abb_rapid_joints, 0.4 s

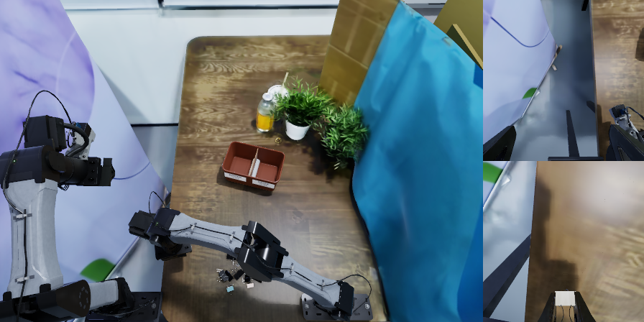R joints 73 147 134 -75 -1 58, 149 173 36, 0 4 -100, 25 -97 -4, 18. L joints 12 77 97 -84 5 11, 274 352 312, 46 0 -89, 0 -100 0, 92. Camera -111 -20 965, 55 -1 -84, 0 -100 1
T_ROB_R: MoveAbsJ [72.6,146.9,134.1,-74.8,-0.8,58.2], vmax, fine, tool0;
T_ROB_R: g_MoveTo 18.4;
T_ROB_L: MoveAbsJ [12.1,76.6,97.1,-83.6,5.4,11.1], vmax, fine, tool0;
T_ROB_L: g_MoveTo 92.2;

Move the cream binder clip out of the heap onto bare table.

T_ROB_R: MoveAbsJ [72.6,145.6,134.1,-74.5,-0.7,58.2], vmax, fine, tool0;
T_ROB_R: g_MoveTo 0.0;
